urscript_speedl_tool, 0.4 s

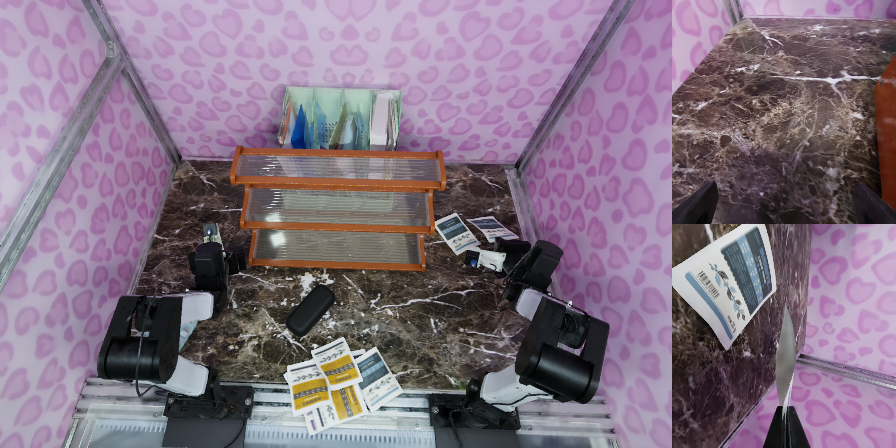R 427 871 481, -2 46 89, 1 -89 46, 2. L -328 912 481, -22 53 82, 97 9 21, 90. Camera 973, -1 85 53, 100 1 0

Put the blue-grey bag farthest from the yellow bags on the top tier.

speedl(in_tool([0.006, 0.004, -0.008, -0.01, 0.00, 0.00]), a=5) # right
rq_move(255) # right
speedl(in_tool([0.000, 0.000, 0.000, 0.00, 0.00, 0.00]), a=5) # left
rq_move(0) # left
